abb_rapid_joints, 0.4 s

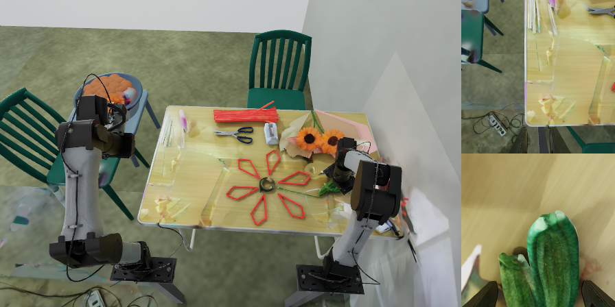R joints -9 111 67 -36 11 47, 362 -403 16, 13 -21 -97, -85 -53 1, 76. L joints 10 77 101 -85 6 9, 274 339 331, 48 -3 -87, -1 -100 2, 21. Camera -185 1 985, 57 3 -82, 5 -100 -1
T_ROB_R: MoveAbsJ [-9.3,111.0,67.0,-36.5,11.1,47.3], vmax, fine, tool0;
T_ROB_R: g_MoveTo 75.6;
T_ROB_L: MoveAbsJ [10.0,76.7,100.5,-85.3,6.4,8.7], vmax, fine, tool0;
T_ROB_L: g_MoveTo 21.1;

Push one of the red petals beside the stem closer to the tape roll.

T_ROB_R: MoveAbsJ [-8.5,99.7,65.4,-37.4,10.2,47.3], vmax, fine, tool0;
T_ROB_R: g_MoveTo 70.9;
T_ROB_L: g_MoveTo 21.9;
